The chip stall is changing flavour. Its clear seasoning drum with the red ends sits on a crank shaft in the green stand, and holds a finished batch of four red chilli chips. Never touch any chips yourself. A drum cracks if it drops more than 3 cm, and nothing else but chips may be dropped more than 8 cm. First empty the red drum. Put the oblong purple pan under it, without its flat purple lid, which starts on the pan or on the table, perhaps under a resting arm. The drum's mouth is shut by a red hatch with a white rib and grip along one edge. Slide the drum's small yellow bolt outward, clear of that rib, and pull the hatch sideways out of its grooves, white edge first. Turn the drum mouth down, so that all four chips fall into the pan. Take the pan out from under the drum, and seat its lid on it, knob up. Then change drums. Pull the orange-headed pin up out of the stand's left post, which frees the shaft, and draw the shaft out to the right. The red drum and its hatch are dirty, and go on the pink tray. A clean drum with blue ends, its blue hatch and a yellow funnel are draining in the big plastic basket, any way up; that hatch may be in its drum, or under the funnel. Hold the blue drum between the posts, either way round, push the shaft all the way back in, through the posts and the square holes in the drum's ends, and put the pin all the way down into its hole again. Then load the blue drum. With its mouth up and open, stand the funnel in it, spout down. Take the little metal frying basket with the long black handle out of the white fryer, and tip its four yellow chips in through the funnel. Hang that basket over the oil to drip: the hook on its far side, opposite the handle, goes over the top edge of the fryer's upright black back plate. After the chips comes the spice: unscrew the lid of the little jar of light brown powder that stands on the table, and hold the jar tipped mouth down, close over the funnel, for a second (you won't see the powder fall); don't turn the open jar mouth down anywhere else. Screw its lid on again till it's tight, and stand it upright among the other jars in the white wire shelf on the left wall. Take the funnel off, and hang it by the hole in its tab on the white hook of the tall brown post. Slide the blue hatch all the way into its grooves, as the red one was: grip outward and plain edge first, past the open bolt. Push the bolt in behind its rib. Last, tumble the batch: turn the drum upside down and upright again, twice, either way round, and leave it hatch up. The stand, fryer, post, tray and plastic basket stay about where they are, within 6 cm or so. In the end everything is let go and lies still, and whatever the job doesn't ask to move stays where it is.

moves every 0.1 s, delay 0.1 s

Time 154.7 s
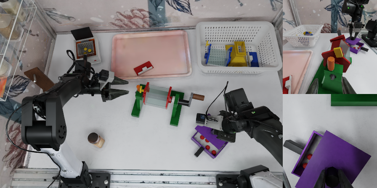C566 R555709296471595509526499597021 L475688337599514501501500400037

R496508481 L501497500
R497509483497501499490 L501498500
R498510487497502499490 L501498500
R500512489497502499490 L500498500
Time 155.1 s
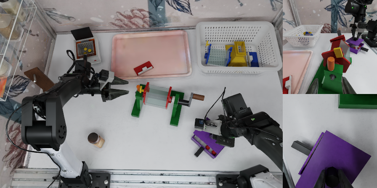C566 R553709292470595509524499597021 L475688337599514501501500400037

R500512491498502499490 L501498500
R500511494 L501498500
R500511497 L501498500
R500510499 L501498500
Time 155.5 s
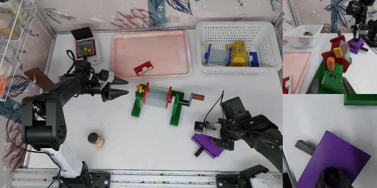C566 R553711289470595507524500597021 L475688336599514501501500400037

R500510499 L501498500
R500508499 L501498500
R500507499 L501498500
R500507498 L500498500
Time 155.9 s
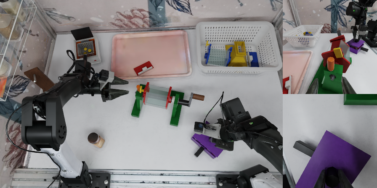C566 R553712289470595508525500597021 L475688336599514501501500400037

R501507498
R501507498
R501507498
R501507498
